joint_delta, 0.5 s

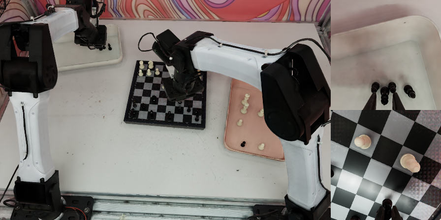R joints 44 121 95 -55 4 21, 329 -13 54, 17 6 -98, 36 -93 1, 9. L joints -2 134 107 -33 0 -1, 571 287 42, 50 -1 -86, -2 -100 0, 17. Camera -126 1 708, 53 4 -85, 5 -100 -1

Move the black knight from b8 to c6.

R503504492515504497491 L500500500500500500499
